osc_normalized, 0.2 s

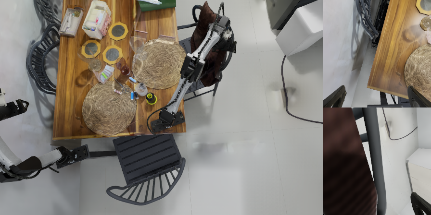R 277 -794 49, -28 -45 -85, -57 -63 52, 93. L 275 350 314, 48 -2 -87, -3 -100 0, 93. Camera -186 -342 1160, 24 3 -97, -33 -94 -11

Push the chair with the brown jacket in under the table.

[-0.042, -0.058, -0.126, 0.000, 0.000, 0.000, -1.00, 0.000, 0.000, 0.000, 0.000, 0.000, 0.000, -1.00]
